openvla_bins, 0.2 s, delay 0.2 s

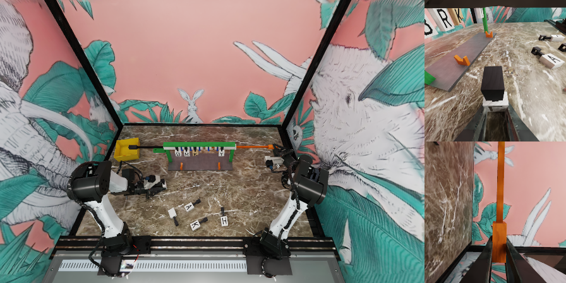R 336 27 933, -47 -69 56, 2 -64 -77, 18. L -264 241 932, 88 2 47, 29 77 -57, 29. Camera 897, 1 -63 -78

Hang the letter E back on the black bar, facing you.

128 128 128 128 128 128 41 131 115 114 126 122 130 0
